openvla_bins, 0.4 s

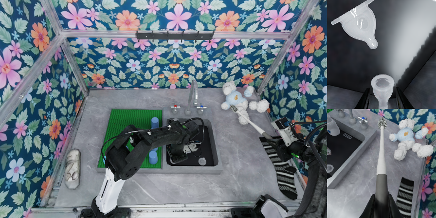R 429 123 703, -24 -15 96, 88 -46 15, 19. L 56 237 866, -2 63 77, 35 73 -59, 38. Camera 856, 1 -63 -77

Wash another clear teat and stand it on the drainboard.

128 128 128 128 128 128 0 128 128 128 128 128 128 98
